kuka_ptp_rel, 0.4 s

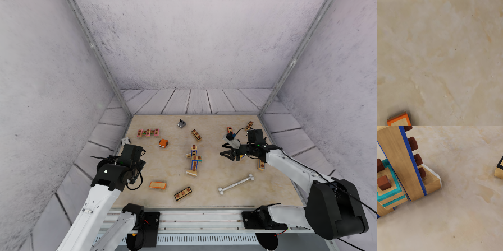R joints 9 81 48 -20 -47 -38, 312 -136 159, 31 77 -55, 90 -42 -8, 57. L joints -11 49 52 -68 -17 -75, 195 318 191, 45 22 -86, 84 -42 34, 51. Camera -43 62 784, 65 0 -76, 0 -100 0

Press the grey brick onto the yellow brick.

R: PTP_REL {A1 -6.98, A2 -3.60, A3 1.82, A4 -5.85, A5 5.86, A6 5.92}
R: GRIP(57.6)
L: GRIP(51.6)
